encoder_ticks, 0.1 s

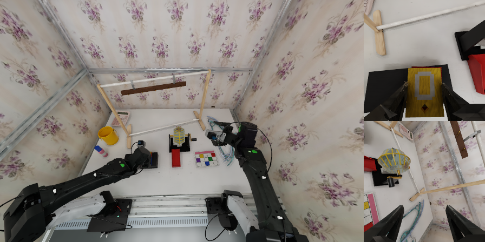R joints -8 57 48 -19 -40 -78, 318 -238 274, 76 54 -36, 55 -24 80, 79. L joints -46 68 35 -26 -26 -36, 245 160 90, 63 -2 -77, -4 -100 0, 63. Camera -56 -60 791, 64 -2 -77, -2 -100 1
1962,2700,2595,1831,1596,1166,79,1530,2824,2444,1756,1758,1640,63

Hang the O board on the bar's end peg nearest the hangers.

1962,2700,2595,1831,1596,1166,80,1526,2806,2486,1691,1753,1632,55
